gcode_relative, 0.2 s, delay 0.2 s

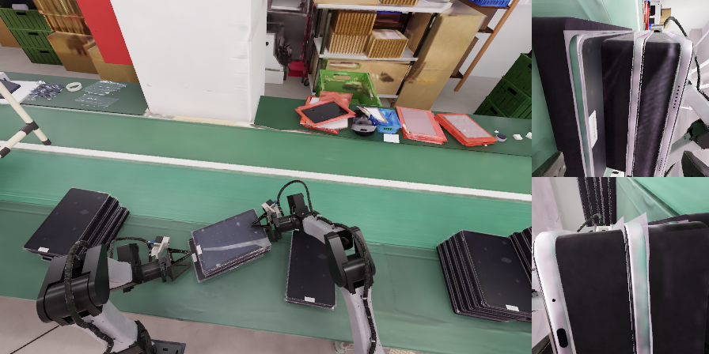R 399 38 77, -28 95 -17, 6 -16 -99, 91. L 272 261 58, 51 -84 -20, 8 -19 98, 87. Camera -42 -14 890, 66 4 -75, 10 -99 3

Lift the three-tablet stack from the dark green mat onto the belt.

T1 G91 G1 X-0.7 Y-5.0 Z-0.6 A-4.1 B-2.4 C-1.4 S90.1
T2 G91 G1 X0.0 Y0.0 Z0.0 A0.0 B0.0 C0.0 S88.2
